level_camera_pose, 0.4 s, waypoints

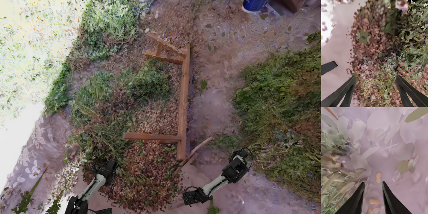R 609 1485 204, 25 96 -10, -50 4 -86, 38. L -395 1358 111, -27 96 7, 34 3 94, 85. Camera 1520, 0 89 45, 100 0 0
R652871301525596490450504414038 L401840278473596507534503594085

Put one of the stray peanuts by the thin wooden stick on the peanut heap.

R649872299522597487449499414038 L389839270482598503508499600085
